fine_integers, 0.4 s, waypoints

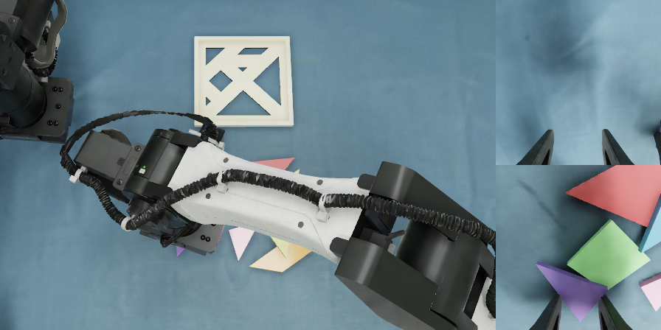R 178 73 13, 0 0 -100, -32 -95 0, 36. L 285 239 95, 7 0 -100, -7 -100 -1, 46. Camera 2 1 853, 30 -1 -96, 0 -100 1
17794,7253,1300,-31006,5042,-3,3553,28465,23898,9547,-31326,1129,-1156,4601

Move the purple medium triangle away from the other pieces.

16597,9654,2900,-30999,4954,116,2195,28465,23498,9747,-31474,1370,-1432,4596
